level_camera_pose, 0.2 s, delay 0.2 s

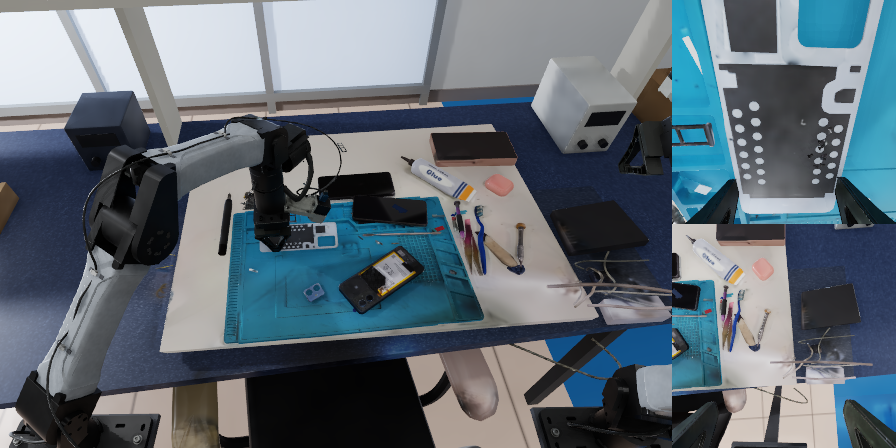R 451 400 438, -3 89 45, 100 1 4, 92. L -125 684 540, -1 100 -5, 12 -5 -99, 70. Camera 710, 0 77 64, 100 0 0
R613600360497589545600501504092 L469671385499600495512495401070

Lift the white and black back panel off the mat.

R613600360497589545600502504092 L468665397502600507510507401059
